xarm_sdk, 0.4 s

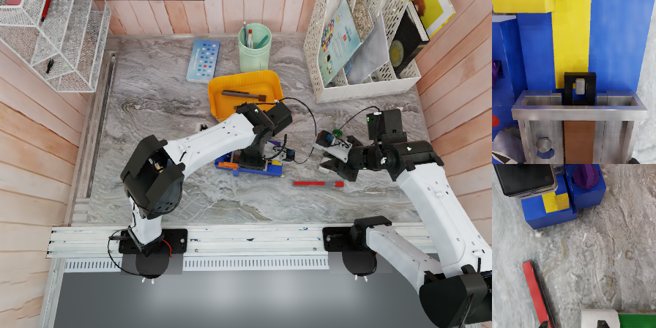R 206 -197 127, 23 52 -82, 92 -40 1, 29. L 237 3 60, 1 1 -100, -99 15 -1, 58. Camera -18 20 808, 30 1 -95, -1 -100 -1
right.set_servo_cartesian([206.1, -196.8, 126.6, 179.5, -34.8, 66.9])
right.set_gripper_position(269)
left.set_servo_cartesian([237.0, 3.2, 60.4, -179.4, 0.4, -98.7])
left.set_gripper_position(538)

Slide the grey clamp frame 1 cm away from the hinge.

right.set_servo_cartesian([206.1, -196.8, 126.6, 179.5, -34.9, 66.9])
left.set_servo_cartesian([235.1, -2.2, 60.8, -179.9, 0.3, -98.7])
left.set_gripper_position(481)
